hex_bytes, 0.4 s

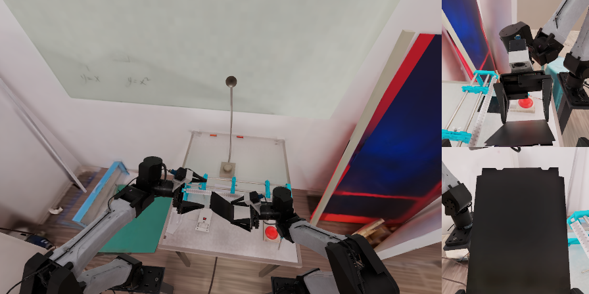R 62 706 278, -99 14 4, 6 14 99, 77. L -55 595 301, 98 18 -3, -3 -1 -100, 95. Camera 883, 1 76 65, 100 -2 0

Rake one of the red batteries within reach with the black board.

8007FE8057FD80F7FC5317FA8037FD8137FB7F4000
